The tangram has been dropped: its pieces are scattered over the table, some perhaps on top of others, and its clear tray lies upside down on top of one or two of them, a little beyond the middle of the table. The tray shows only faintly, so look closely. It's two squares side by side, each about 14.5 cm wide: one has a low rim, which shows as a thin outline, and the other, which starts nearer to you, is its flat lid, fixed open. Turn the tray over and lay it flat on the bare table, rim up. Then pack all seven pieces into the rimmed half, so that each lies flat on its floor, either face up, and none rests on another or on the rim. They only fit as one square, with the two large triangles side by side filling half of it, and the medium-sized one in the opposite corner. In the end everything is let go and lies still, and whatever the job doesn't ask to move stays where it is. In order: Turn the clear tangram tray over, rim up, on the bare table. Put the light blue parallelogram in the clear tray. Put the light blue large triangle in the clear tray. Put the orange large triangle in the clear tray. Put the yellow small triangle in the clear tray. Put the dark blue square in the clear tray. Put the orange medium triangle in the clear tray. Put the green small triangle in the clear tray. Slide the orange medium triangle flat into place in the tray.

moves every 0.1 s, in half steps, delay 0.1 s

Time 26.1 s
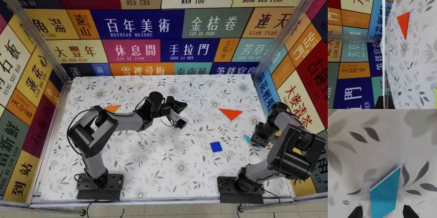C560 R618724334501600501448501415050 L532689365588527538484594471003

R496520500 L479476489429482487498
R496518498 L475476488429482487498
R496516498 L469476490429480485498
R494516496 L466474492429480485498
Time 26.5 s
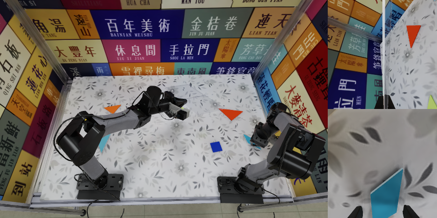C560 R618725334502600501448502415050 L529678364588528539498583445003

R494514496 L465476490429482483498
R494514496 L465480488429482483498
R496512498 L463484486429482483498
R496508500 L461486485431482484498
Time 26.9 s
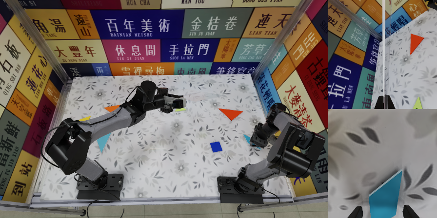C560 R618726334501600499448500415050 L524669363587528540513566426003

R498504500 L459488485431482484498
L457492485431482482498
L457496485431482482498
L457500485431482480498
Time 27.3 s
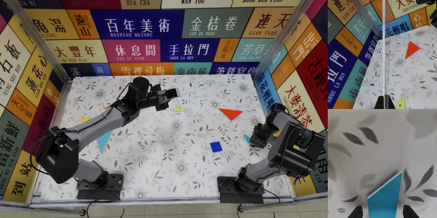C560 R618727334501600499448500415050 L518663362586529542528543414003

L457506483433482480498
L455512483433484480498
L455520481433484480498
L453534479429484481498
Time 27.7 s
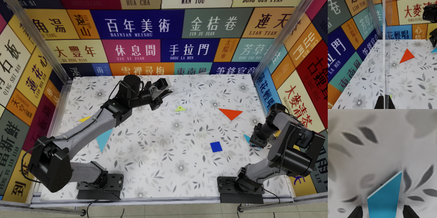C560 R618727334500600499447500415050 L512657362586527544539522410003

L453548477427484481498
L453556477427484481498
L453562479427484481498
L455564479429484479498
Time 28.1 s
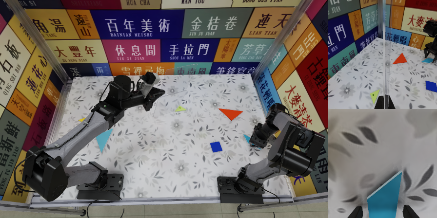C560 R618727334500600499447499415050 L504657360585527545549491414003

L457566479429484479498
L457568477431484478498
L459570477431484478498
L461572477431484476498
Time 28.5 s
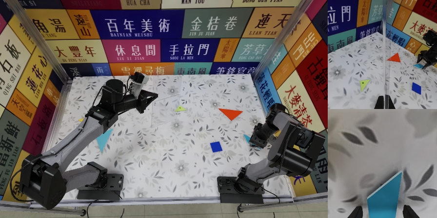C560 R618727334500600499447499415050 L496662359583529547555464425003

L465574480433486476498
L467574482436486474498
L469574484438484472498
L473570484442484470498
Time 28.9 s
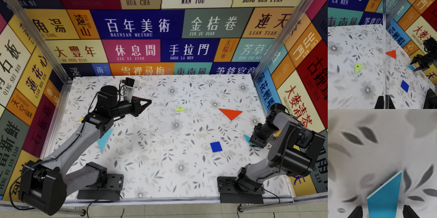C560 R618727334500600499447499415050 L491670357582532546556441442003

L477568486444484470498
L479566489446484470498
L481568489446484468498
L483574489446484468498
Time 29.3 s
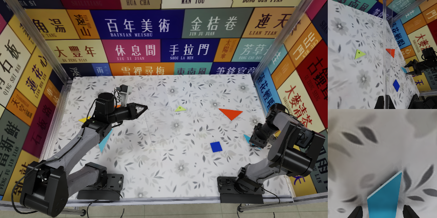C560 R618727334500600499447499415050 L485680356582533547551420468003

L487582491446486468498
L490588493444486468498
L494596494446486470498
L498594494450486471498
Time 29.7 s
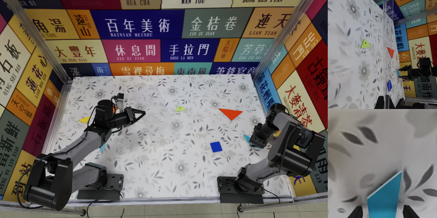C560 R618727334500600499447499415050 L483691355582534547543410490003

L500574496461490475498
L500562498473492480498
L500548498485494485498
L500550496487496487498
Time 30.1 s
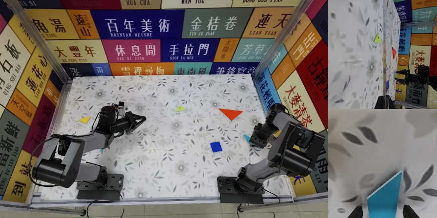C560 R618727334500600499447499415050 L483703355582534546534406509003

L501546492489498491498
L501540492491498491498
L499534492490500493498
L499534490490500495498
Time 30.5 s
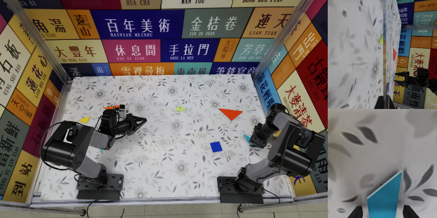C560 R618727334500600499447499415050 L483709356582532547530405513003

L499532488490500495498
L497536484490500497498
L497540482488502499498
L497540484488502499498
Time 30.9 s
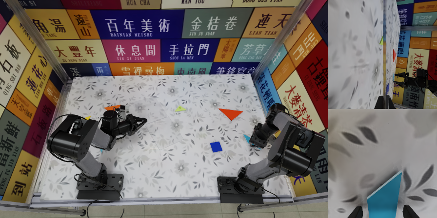C560 R618727334500600499447499415050 L483711357583531547529405513003

L497534484488502499498
L497530484488502499498
L495524482488502499498
L495526482488502499498
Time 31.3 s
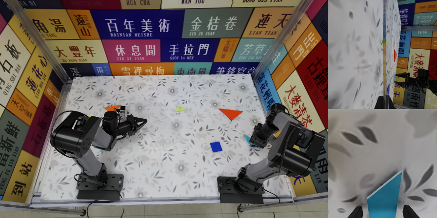C560 R618727334500600499447499415050 L483711357583531547528405512003

L495528482486502499498
L495528482486502499498
L497526482488502499498
L499516488492500499498
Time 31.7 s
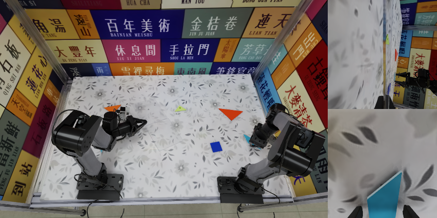C560 R618727334500600499447499415050 L483714355583532546528405516003

L500506494
hold
hold
hold
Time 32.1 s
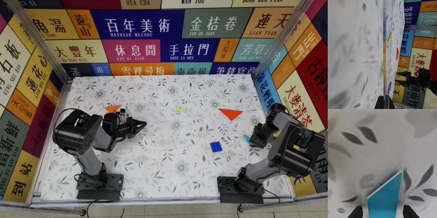C560 R618727334500600499447499415050 L483715355583533545528406517003

hold
hold
R498502500 L500502500500500502518
R496506502 L500502500500500502518
R496508502 L500504500500500502534
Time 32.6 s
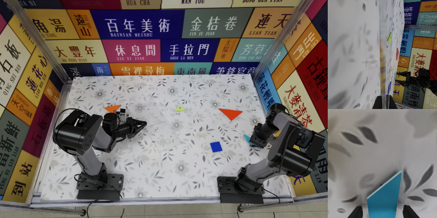C560 R618727334500600499447499415050 L483715355583533545528406517013

R498510504 L500504500500500502521
R502508506 L500506500500500502532
R503508508 L498506500500500502522
R503506508 L498508500500500502534
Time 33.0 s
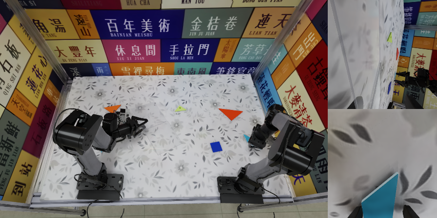C560 R617728333499600498448498415050 L483715355583533545528406517061

R503506508 L498508500500500502523
R503506508 L500508500500500502512
R503506508 L500504500
R503506508504502498477
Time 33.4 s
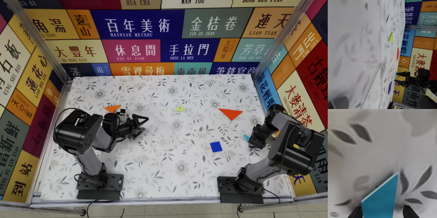C560 R617728333499600498448498415050 L483715354583533545528406518084

R503506508504502498477
R502504504502502500488
R502504502502502500495
R502504502502502500495
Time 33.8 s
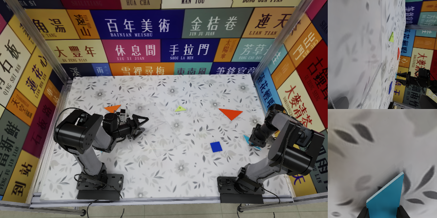C560 R617728334500600498447499415033 L483716354583534545528406518084

R500504502502502500495
R500504502502502500505
R500504502
R500504502
R500504502
R502504502
R500504502
R500504502
R500504502
R502504502
R502504502
R500504502
R500504502
R502504502
R500504502 L504500502493500514500
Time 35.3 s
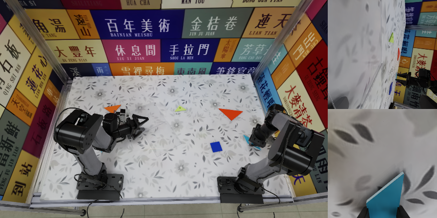C560 R617729334500600498447498415033 L482716355583534545529406517084

R500504502 L508502505484500527500
R502504502 L506502504477500539500
R502504502 L504510502473500546500
R502504502 L489536487460498554500
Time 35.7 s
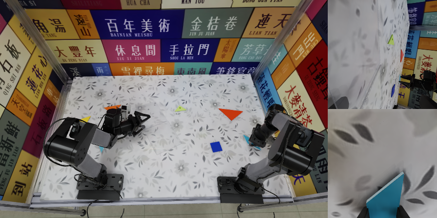C560 R617729334500600498447498415033 L485711358578543545540410517084

R500504502 L478550473454498557500
R500504502 L470546468456498555500
R500504502 L468534466461498552500
R502504502 L472524468467498542500
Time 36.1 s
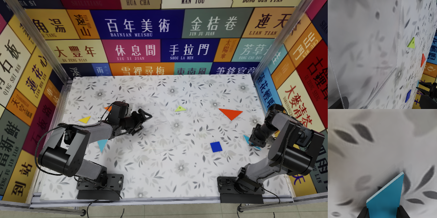C560 R617729334500600498447498415033 L483716357566565538558424530084

R502504502 L472514468471500540500
R500504502 L472506470471500540500
R500504502 L476500472476500537500
R500504502 L480500475480500527500
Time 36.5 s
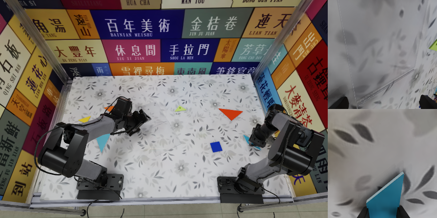C560 R617729334500600498447498415033 L481717356552580530571440538084

R500504502 L482506473483500519500
R500504502 L486506475485500513500
R502504502 L491500481490500507500
R500504502 L497496488492500505500
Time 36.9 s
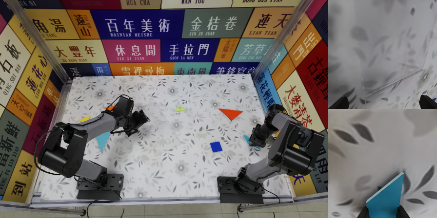C560 R617729334500600498447498415033 L479719354547584526574446541084

R500504502 L499494488494500506500
R502504502 L499494490494500504500
R502504502 L497498490494500502500
R500504502 L495498492
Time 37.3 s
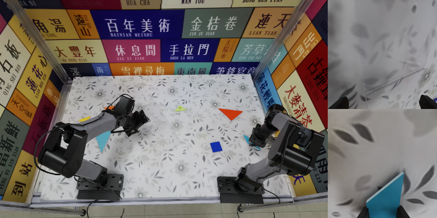C560 R617729334500600498447498415033 L479718353546586525575448541084

R500504502 L496498496
R500504502 L498496500
R502504502 L500494504
R502504502 L502494504
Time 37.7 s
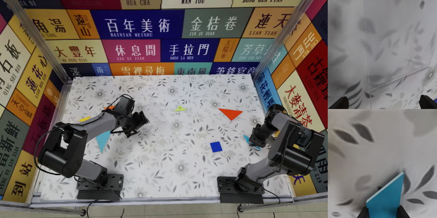C560 R617729334500600498447498415033 L479719352545587522576450543084

R500504502 L502494504
R500504502 L502494504
R500504502 L502496504
R500504502
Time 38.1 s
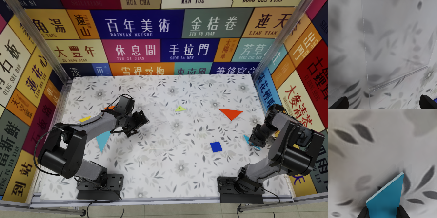C560 R617729334500600498447498415033 L479718352545586523575450542084

R502504502
R500504502
R500488502 L480486495498510506500
R502472502 L461470489495522514500
R484458507502492500500 L433470480491534521500
R463444510502480500500 L418480465486542525500
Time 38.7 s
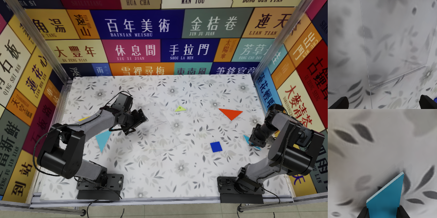C560 R617728334500600498448498415033 L475713355542588523580452537084

R467444510504482500500 L437502454483536521500
R471446510504476500500 L436512442481538521500
R476454506504472502500 L429514443482540523500
R474458506502468502500 L427510453485534521500
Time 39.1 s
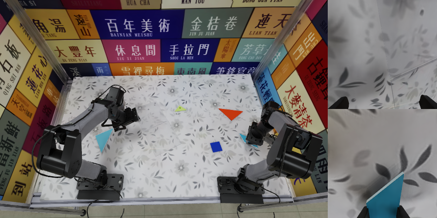C560 R611725335499600498458498409033 L464712351536593513589462525084

R469458508504462502500 L421512455486536523500
R465456510504458500500 L415514452486538525500
R465458510504460500500 L417516455486536525500
R461458512504458502500 L413516454488538525500
